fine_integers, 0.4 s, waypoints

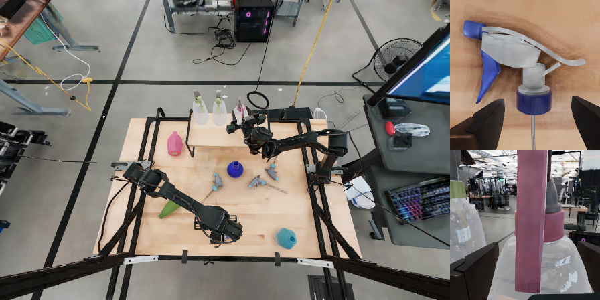R 252 -53 257, 94 33 8, 33 -94 2, 61. L -223 52 44, -5 2 -100, -3 100 2, 51. Camera -253 8 928, 42 1 -91, 1 -100 0
25230,-5288,25735,-19567,-3609,-21196,6116,-22258,5175,4373,472,-30936,-249,5096

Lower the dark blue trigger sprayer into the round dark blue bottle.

26592,-5316,24711,-19623,-3588,-21145,2326,-22208,5196,1769,482,-30906,-244,4709
